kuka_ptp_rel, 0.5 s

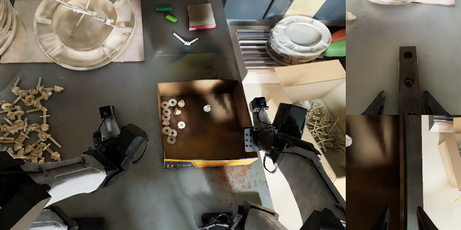R joints -21 69 30 -22 -9 -23, 260 -301 57, 49 -3 -87, 6 -100 6, 39. L joints -41 87 22 9 -41 -42, 284 131 32, 75 22 -62, 25 -97 -3, 55. Camera 12 9 717, 43 -9 -90, -4 -100 9

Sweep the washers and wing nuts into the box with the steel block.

R: PTP_REL {A1 -1.25, A2 -9.07, A3 15.51, A4 -24.77, A5 -0.47, A6 -1.48}
R: GRIP(63.6)
L: PTP_REL {A1 1.24, A2 -18.30, A3 10.07, A4 -30.62, A5 2.54, A6 -0.82}
L: GRIP(72.6)
